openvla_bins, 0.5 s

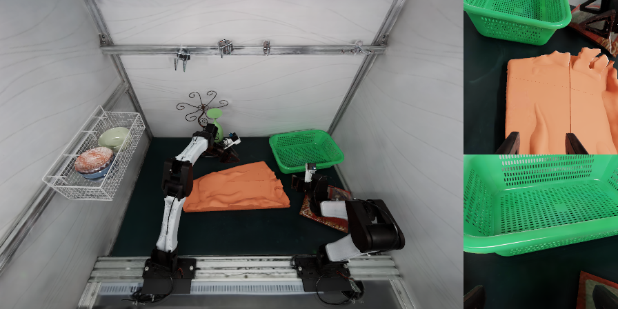R 360 117 953, 3 -37 93, 100 3 -3, 94. L 24 17 966, 85 37 38, 13 56 -82, 41. Camera 881, 0 -66 -75

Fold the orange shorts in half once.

128 128 128 128 128 128 255 100 116 76 161 124 128 255
